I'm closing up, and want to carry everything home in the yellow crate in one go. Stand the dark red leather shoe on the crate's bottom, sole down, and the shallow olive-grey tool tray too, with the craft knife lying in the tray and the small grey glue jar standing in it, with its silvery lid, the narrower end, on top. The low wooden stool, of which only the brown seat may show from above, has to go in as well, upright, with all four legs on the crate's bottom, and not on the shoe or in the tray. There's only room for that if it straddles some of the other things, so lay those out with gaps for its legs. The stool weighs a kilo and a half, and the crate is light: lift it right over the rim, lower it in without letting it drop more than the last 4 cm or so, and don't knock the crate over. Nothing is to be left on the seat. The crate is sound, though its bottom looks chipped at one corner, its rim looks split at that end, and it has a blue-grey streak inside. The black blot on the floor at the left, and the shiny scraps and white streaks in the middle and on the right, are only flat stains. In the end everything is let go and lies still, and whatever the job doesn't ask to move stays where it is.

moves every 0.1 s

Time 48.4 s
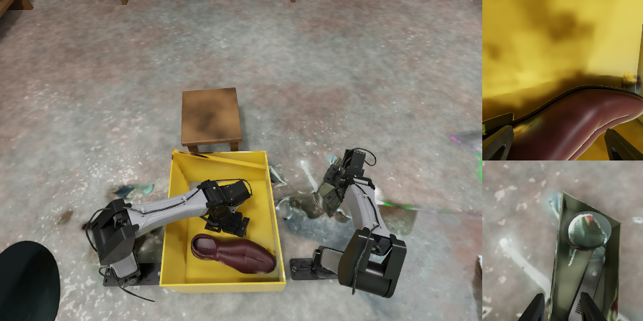C559 R593711356519584551586510450035 L495713306523595477593472477092

R489504510495510505500 L500526510505484516500
R495504508497507503500 L501524510505486514500
R500502507499506501500 L502522510505489512500
R501501508499504500500 L503521509505490510500
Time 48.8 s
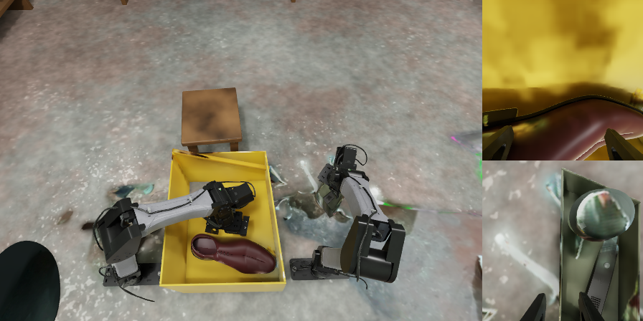C559 R589716357517589542582511443032 L494715307514597480598484491092

R501500509 L503521508505492509500
R501499509501502499500 L503521508505494508500
R502498510501501498500 L503521508505495508500
R502496510 L504521508505496507500
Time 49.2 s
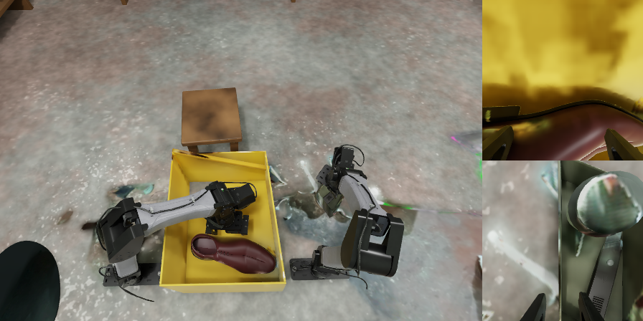C559 R588720356516591538580510441032 L493716307509598482600490499092

R503493511503500498500 L507523508505495508500
R503490511504501497500 L509524508505493510500
R503489511504501497500 L509524508505494509500
R503490511504500497500 L506522507505496507500
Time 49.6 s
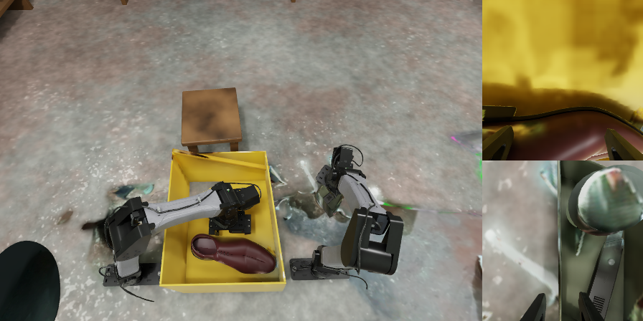C559 R588721356517591537580509441032 L494717307505598483600495505092

R504490511504500498500 L503520507505498506500
R504490511504500498500 L503520506504500505500
R503491510503500498500 L503520506504500505500
R502495506 L504520506504501504500
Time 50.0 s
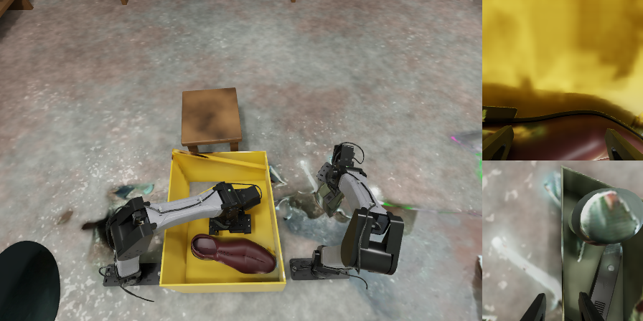C559 R589718359518590540580510441032 L494718308503599484600498506092

R501499502 L504517505504501503500
L505511504503501501500
L505506503
L504503502
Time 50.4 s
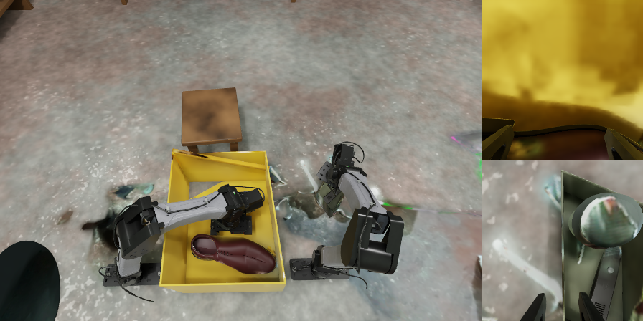C559 R589718359519590540580510441032 L494722308499599486600501505092

L503501502
L502500501
hold
hold
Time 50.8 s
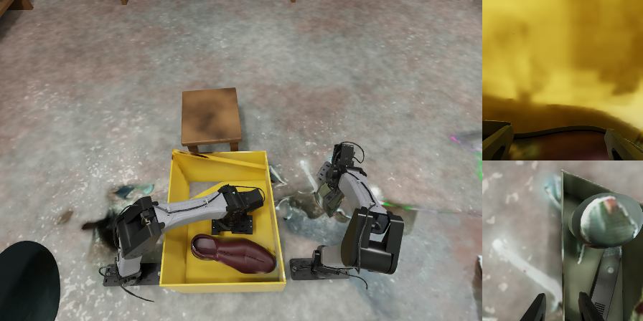C559 R589718359519590540580510441032 L495722309501599487600500505092

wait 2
R500508506502500500500 L499500495
R501515512504500500500 L498500491
R501524512503500500500 L496500487
R500530507 L494500484499500499500
